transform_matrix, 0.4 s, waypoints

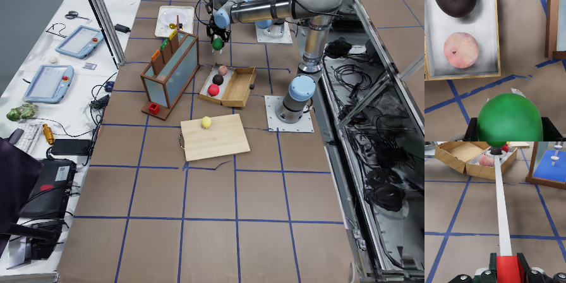R 432 -372 96, -3 86 -51, 100 4 2, 25. L 411 -17 157, 0 0 -100, 93 -36 0, 67. Camera 457 1128 1017, -2 -49 -87, -100 -2 4
right matrix: -0.040 0.999 -0.027 0.432 0.512 0.043 0.858 -0.372 0.858 0.020 -0.513 0.096; gripper: 0.025
left matrix: 0.365 0.931 0.001 0.411 0.931 -0.365 0.001 -0.017 0.002 0.001 -1.000 0.157; gripper: 0.067

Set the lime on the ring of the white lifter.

right matrix: -0.040 0.999 -0.027 0.432 0.512 0.044 0.858 -0.372 0.858 0.020 -0.513 0.096; gripper: 0.001
left matrix: 0.364 0.931 0.001 0.412 0.931 -0.364 0.000 -0.016 0.000 0.001 -1.000 0.137; gripper: 0.087
